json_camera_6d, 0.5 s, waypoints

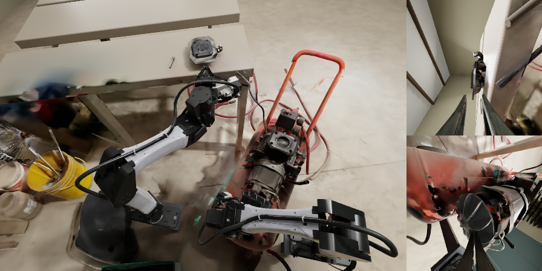R 182 250 771, 42 -6 91, 28 -94 -19, 0. L 11 -222 724, 3 -90 43, 13 43 89, 24. Camera 1343, -9 -49 -87
{"right": {"position": [0.182, 0.250, 0.771], "rotation": [-0.865, -0.331, 0.377, 0.278, -0.942, -0.189], "gripper": 0.000}, "left": {"position": [0.011, -0.222, 0.724], "rotation": [0.991, -0.032, -0.128, 0.129, 0.431, 0.893], "gripper": 0.024}}

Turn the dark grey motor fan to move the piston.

{"right": {"position": [0.235, 0.264, 0.771], "rotation": [-0.867, -0.348, 0.356, 0.264, -0.928, -0.263], "gripper": 0.000}, "left": {"position": [0.011, -0.222, 0.724], "rotation": [0.991, -0.032, -0.130, 0.131, 0.430, 0.893], "gripper": 0.024}}
